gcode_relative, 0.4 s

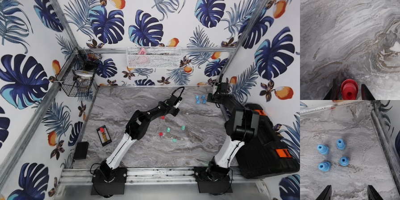R 499 -424 123, 61 -15 -78, -24 -97 0, 47. L 452 -143 35, 44 -44 -78, -70 -71 1, 33. Camera -117 61 884, 63 0 -78, -1 -100 -1

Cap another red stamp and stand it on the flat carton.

T1 G91 G1 X0.0 Y0.0 Z0.0 A0.0 B0.0 C0.0 S47.8
T2 G91 G1 X-0.6 Y-0.6 Z-0.2 A0.0 B0.3 C-0.2 S0.0
